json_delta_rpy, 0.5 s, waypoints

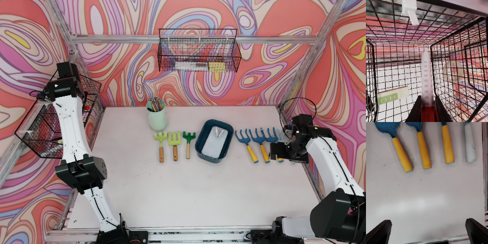R 277 -356 176, 22 -4 -97, -18 -98 0, 96. L 414 493 340, 41 47 -78, 91 -14 40, 17. Camera -123 67 899, 64 -1 -77, -1 -100 0

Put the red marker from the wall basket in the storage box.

{"right": {"position": {"x": -0.1, "y": 0.0, "z": -0.1}, "rotation": {"roll": 0.0, "pitch": 0.0, "yaw": 0.1}}, "left": {"position": {"x": -7.6, "y": -56.6, "z": 73.7}, "rotation": {"roll": 9.5, "pitch": -8.4, "yaw": -8.3}, "grip": 0.00}}
